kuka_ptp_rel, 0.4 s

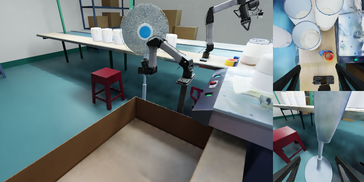R joints 172 155 63 73 43 12, -470 -125 -83, -57 78 -25, 80 60 2, 91. L joints 12 76 99 -85 7 11, 270 354 310, 47 0 -88, -1 -100 0, 92. Camera 231 -1288 421, -49 72 -49, 82 57 1

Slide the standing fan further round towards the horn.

R: PTP_REL {A1 -0.07, A2 -0.43, A3 -0.13, A4 -0.58, A5 -0.03, A6 -0.05}
R: GRIP(91.9)
